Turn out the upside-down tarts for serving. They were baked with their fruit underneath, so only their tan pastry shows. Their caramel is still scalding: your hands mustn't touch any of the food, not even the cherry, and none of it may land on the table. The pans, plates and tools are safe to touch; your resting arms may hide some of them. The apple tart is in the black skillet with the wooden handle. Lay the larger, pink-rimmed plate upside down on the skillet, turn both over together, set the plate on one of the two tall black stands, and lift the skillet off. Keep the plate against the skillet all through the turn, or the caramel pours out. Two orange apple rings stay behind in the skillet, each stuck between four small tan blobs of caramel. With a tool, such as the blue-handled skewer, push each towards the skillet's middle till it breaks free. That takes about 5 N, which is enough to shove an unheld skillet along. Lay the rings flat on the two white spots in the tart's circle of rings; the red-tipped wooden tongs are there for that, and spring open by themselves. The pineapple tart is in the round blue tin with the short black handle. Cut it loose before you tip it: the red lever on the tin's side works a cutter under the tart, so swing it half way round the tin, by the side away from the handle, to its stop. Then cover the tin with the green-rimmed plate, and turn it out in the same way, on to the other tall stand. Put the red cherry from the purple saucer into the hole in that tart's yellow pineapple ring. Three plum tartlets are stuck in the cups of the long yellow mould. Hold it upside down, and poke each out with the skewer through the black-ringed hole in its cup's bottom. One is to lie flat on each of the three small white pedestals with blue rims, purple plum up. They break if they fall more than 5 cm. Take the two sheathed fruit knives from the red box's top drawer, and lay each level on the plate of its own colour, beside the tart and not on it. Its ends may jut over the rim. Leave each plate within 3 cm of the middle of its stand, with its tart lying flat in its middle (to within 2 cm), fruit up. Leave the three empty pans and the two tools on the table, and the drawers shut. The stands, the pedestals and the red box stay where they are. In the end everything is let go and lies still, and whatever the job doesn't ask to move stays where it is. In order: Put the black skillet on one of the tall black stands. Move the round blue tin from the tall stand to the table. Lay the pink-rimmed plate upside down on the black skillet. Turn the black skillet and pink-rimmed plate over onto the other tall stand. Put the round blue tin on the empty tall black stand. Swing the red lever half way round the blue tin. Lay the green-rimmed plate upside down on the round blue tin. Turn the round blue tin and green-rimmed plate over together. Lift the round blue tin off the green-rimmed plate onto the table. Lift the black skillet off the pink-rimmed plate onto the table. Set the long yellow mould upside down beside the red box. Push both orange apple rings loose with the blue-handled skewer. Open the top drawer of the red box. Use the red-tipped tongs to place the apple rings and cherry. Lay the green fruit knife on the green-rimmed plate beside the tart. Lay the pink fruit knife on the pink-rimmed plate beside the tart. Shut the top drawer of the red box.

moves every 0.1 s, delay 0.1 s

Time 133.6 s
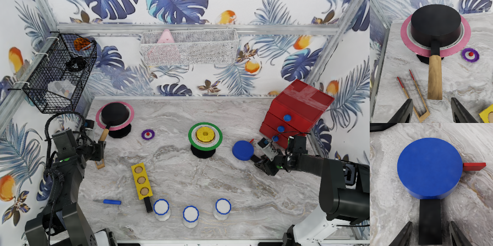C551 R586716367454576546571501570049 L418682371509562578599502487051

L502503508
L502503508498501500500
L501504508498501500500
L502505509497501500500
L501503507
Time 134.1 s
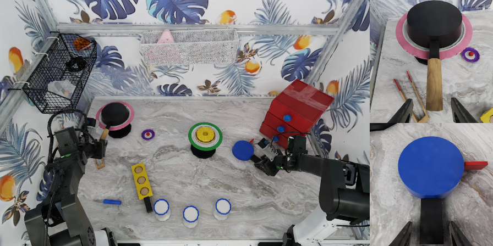C551 R586716366453576545571502570049 L419684373511564576599500486051

L501501505
L501500503
L501501502
L501500502
L501501502
L501501502
L501501502
L501501502
L501500502
L501500502
hold
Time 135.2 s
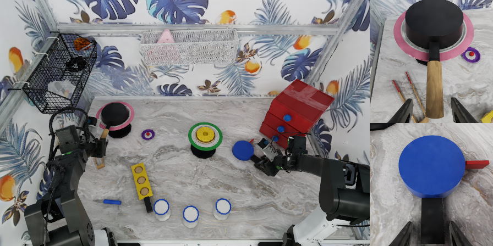C551 R586716366453576545571502570049 L419685374511564576599501485051

hold
hold
hold
hold
hold
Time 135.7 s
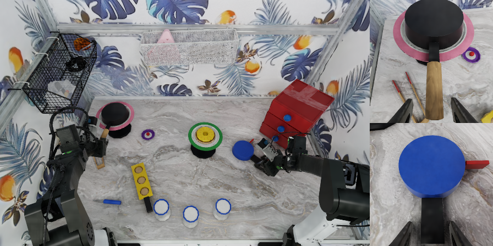C551 R586716366453576545571502570049 L419685374511565575599501485051

hold
L500500500500500500460
L500500500500500500460
L500500500500500500468
L500500500500500500481
L500500500500500500481
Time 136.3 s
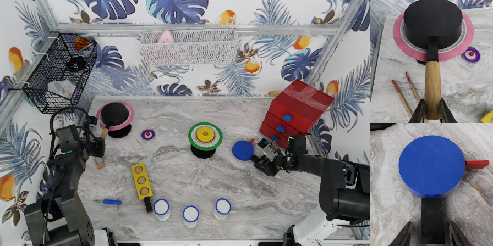C551 R586716366453576545571502570049 L419685374511565575599501485020

L500500500500500500481
R503494497 L500493500
R506489493 L500486500
R509483489 L500479500
R512476488 L500473501
R506465487500500503500 L501464502503501500490
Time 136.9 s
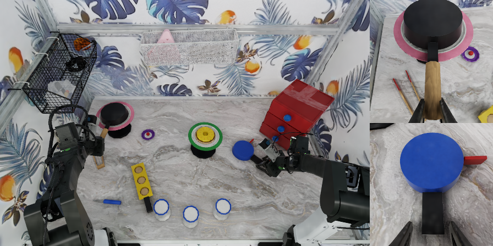C551 R588714364454577544572503569049 L419683374511567573599499486020

R498459484498501506500 L502456502505501500490
R483453485494503512500 L514446504506500495490
R472452485490504517500 L527440504507500490490
R468457487487506520507 L539446504507499485490
R466461487486507521507 L544455503508498481490
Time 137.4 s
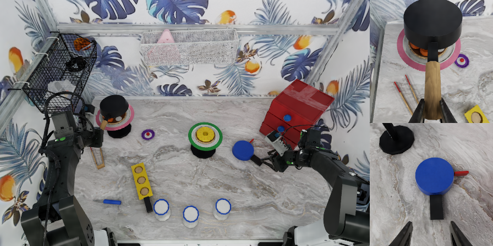C551 R585696362447572545574513566052 L425668376515566573599494486020

R471469487487506518500 L539467502506497481490
R472467488487507518505 L539471502506496480490
R471463490488507518505 L540469503507496479490
R474466492490506516500 L535468503509496481490
R473463492490507516505 L535466503510496481490
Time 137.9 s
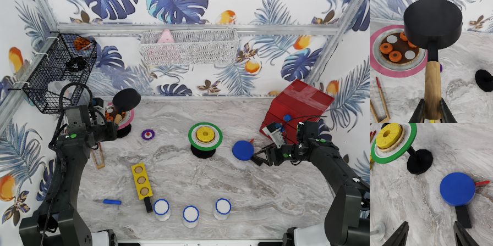C551 R575686360436566539573535559060 L440663376525564573596473490020

R473462493489507517505 L536467504511495479490
R476465493491506516500 L533471503510496481490
R475463494491507516505 L533471503511495481490
R474462493490507517505 L533469504511494480490
R476464494491506515500 L529469504512495482490
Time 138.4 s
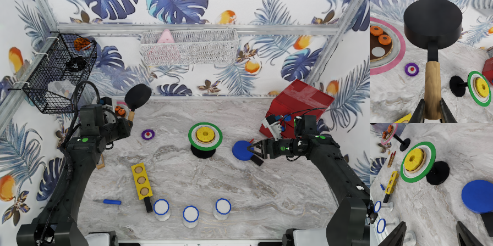C551 R566674359428558537569554548068 L454659376535556575588453494020

R476461495492506516505 L530467503512494481490
R475459496491507517500 L530466503513493480490
R477462497493506515500 L527466502512494481490
R476458499494507516500 L529465502513494480490
R475455500494508517500 L529464502513493478490
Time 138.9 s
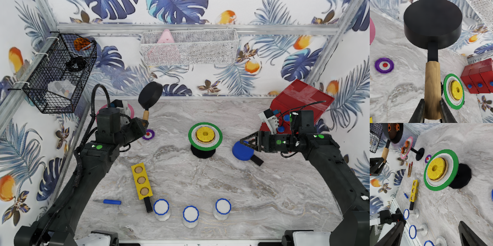C551 R556663357421549535560572535073 L469656375543547577576435497020

R478459500496507515500 L525466501513493480490
R477455500496507516500 L526464500513493479490
R476453501495508517500 L526462500514492478490
R479456501496507515500 L523462499514492479490
R479455502497508515500 L526462497514492477490
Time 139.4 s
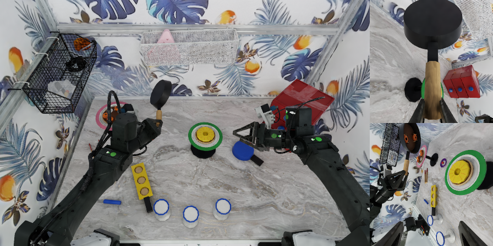C551 R545650355414538536546586520073 L484654373548536580560420500020

R481454504497509515500 L527460496514491474490
R486462504499508512500 L519462498513492478490
R494470505502507508500 L521463496513492476490
R500479506504506504500 L523465496512490474490
R501483505506504502500 L516471498511491478490
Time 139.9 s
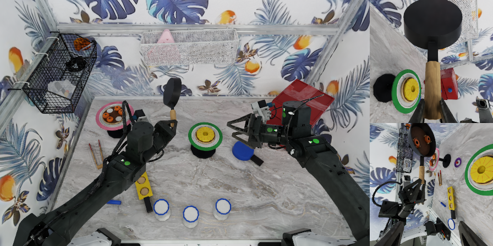C551 R540642355413530538536593510073 L497648370549521584540408499020

R501484503507503501500 L521474495509492476490
R501485503507503501500 L521473494510491474490
R500485503507503501500 L513473497509491478490
R500486503507503501500 L519474492509492475490
R501486503508502501500 L519473491509491472490
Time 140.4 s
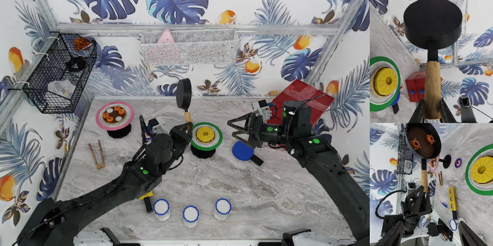C551 R540642355413530538536593509073 L509647366550510586523403498020

R501486503508502501500 L511475494509491476490
R501486502508502500500 L516477489508492475490
R501487502507502500500 L516475487508491473490
R501487502507502500500 L509476491508491476490
R501487502507502500500 L511476489507493476490
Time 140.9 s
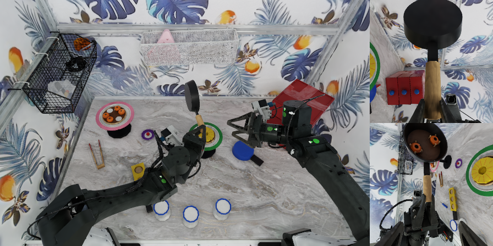C551 R540642355413530538536593509073 L521647361545497589502400496020

R501488502507502500500 L508471490508493475490
R501488502507502500500 L509470490508493475490
R501488502507502500500 L506471491507495479490
R501488502507502500500 L503473492506496481490
R501489501506502501500 L499474493506495482490
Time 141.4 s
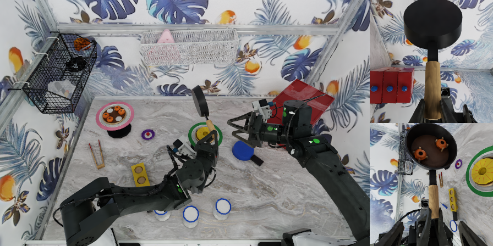C551 R540641356413530539536593509073 L528646357539487591484402493020

R500489501506502501500 L501478493505496484490
R500489501506501501500 L502482492505497486490
R500491501505501500500 L501483493504498488490
R500492501505501500500 L501483494504498488490
R501492501505501500500 L501483494504499488490
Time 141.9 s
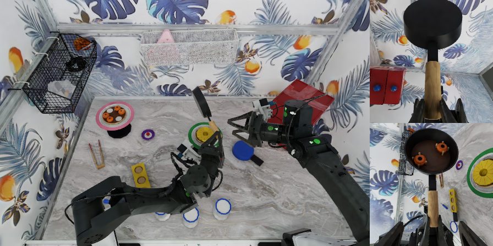C551 R540640356413529540536593511073 L531644355533481593473404490020

R500492501505501500500 L502485494504499489490
R500492501505501500500 L500486495504499491490
R501492501505501500500 L498486497503500493490
R500492501505501500500 L497486498503500494490
R500492501505501500500 L497486498503500495490
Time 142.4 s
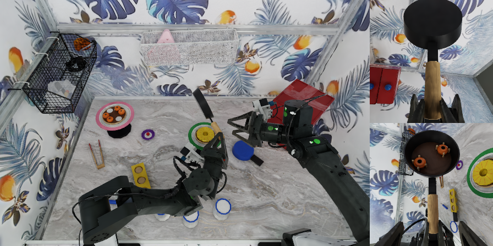C551 R540640356413529540536593511073 L532643354531478593468406489020

R501492501505501500500 L497486498503500495490
R500492501505501500500 L497487498503501496490
R500492501505501500500 L498488498503501496490
R500492501505501500500 L498488498503501496490
R501492501505501500500 L498488498503501496490
R501492501505501500500 L498488498503501496490
R500492501505501500500 L498488498503501496490
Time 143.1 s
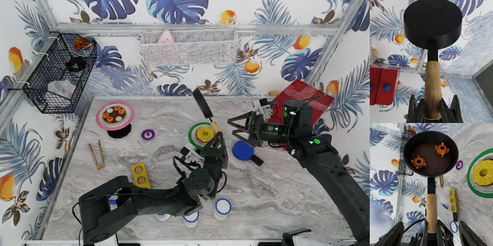C551 R540640356413529540536593511073 L532643354530478593467406488020

R500492501505501500500 L498489498503501497490
R500492501505501500500 L499491498502501498490
R501492501505501500500 L500493499
R501492501504501500500 L500494499
R500493501504501500500 L500495499
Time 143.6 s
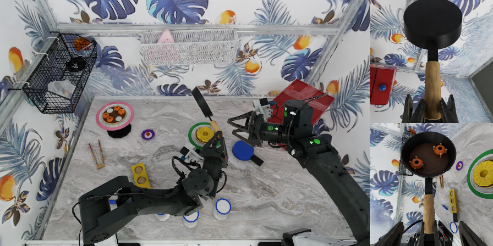C551 R540640356413529540536593511073 L531641353529476593464408487020

R500495501503501500500 L500496499
R500496500503501500500 L500495499
R501496500 L500495499
R501496500 L500495499
R500497501 L500496499
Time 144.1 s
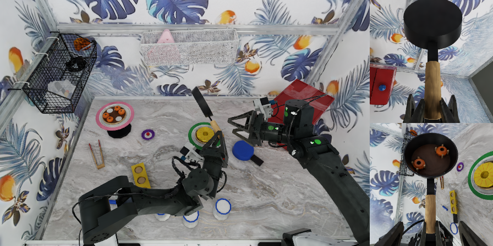C551 R540639356413528541536593513073 L531641353529476593464408487020

R500498501 L500495499
R500498501 L500496499
R500498501 L500496499
R501498501 L500495499
R491501504500498500500 L500495499
R482504507498495500500 L500495499
R483504508498495500500 L500496499
R483507511497496499500 L500496499
R485508509496496499500 L500496499
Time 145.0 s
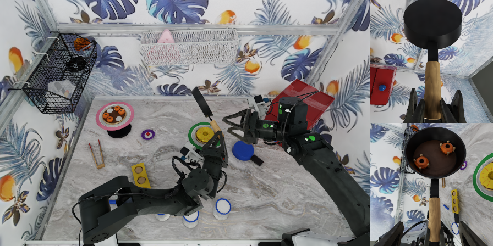C551 R535639357412528537535593514073 L531641353529476593464408487020

R483507508497496499500 L500496499
R489507506497497499500 L500496499
R491509505497498499500 L500496499
R492508506497498499500 L500496499
R490508506497497499500 L499496499
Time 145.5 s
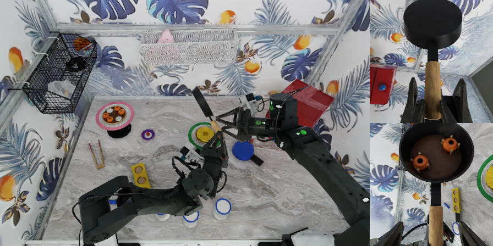C551 R530640359410529532535593514073 L532641353530476592465407487020

R491508506497498499500 L499496500
R492509504497498499500 L499497500
R492509504497498499500 L499498500
R492508504497498499500
R494507504497498499500
